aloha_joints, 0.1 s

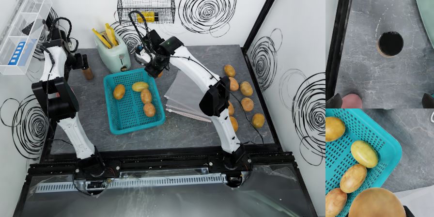R joints 39 130 137 -72 1 -12, 409 35 200, 35 26 -90, 77 -63 12, 52. L joints 13 117 109 -57 0 2, 479 423 168, 41 9 -91, 20 -98 0, 91. Camera -198 27 901, 49 -3 -87, -5 -100 1
[0.234, 2.041, 1.905, -1.000, 0.007, 0.034, 1.00, 0.673, 2.268, 2.396, -1.257, 0.023, -0.214, 0.57]

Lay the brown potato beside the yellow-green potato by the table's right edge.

[0.234, 2.041, 1.905, -1.000, 0.007, 0.034, 1.00, 0.601, 2.239, 2.397, -1.281, 0.011, -0.238, 0.20]
